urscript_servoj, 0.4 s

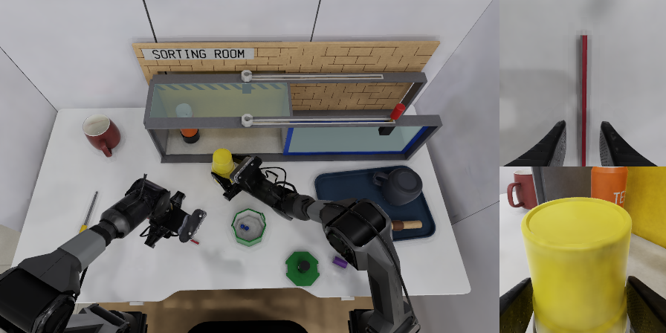R joints 39 125 -61 -20 -47 10, 401 67 69, 60 77 -23, 79 -61 0, 66. L joints -26 87 -51 2 56 89, 231 195 62, 1 0 -100, -89 45 -1, 25. Camera 2 2 868, 45 -1 -89, 0 -100 1
servoj([0.6749, 2.1794, -1.0711, -0.3479, -0.8222, 0.1677]) # right
rq_move(87) # right
servoj([-0.4565, 1.5169, -0.8827, 0.0296, 0.9831, 1.5594]) # left
rq_move(192) # left

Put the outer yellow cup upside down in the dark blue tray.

servoj([0.6764, 2.0107, -1.1009, -0.4322, -0.6181, 0.2964]) # right
rq_move(93) # right
rq_move(188) # left
